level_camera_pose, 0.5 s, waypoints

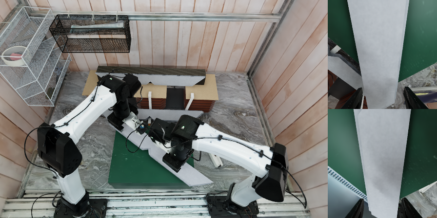R 58 718 253, -1 100 1, 62 0 78, 55. L -151 722 412, -1 100 0, -61 -1 -79, 55. Camera 898, 1 83 56, 100 -1 0
R514679313499600501562500578055 L462680353499600500439499421055

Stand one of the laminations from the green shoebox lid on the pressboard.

R516687313499600501563500578034 L464687353500600500438500421034
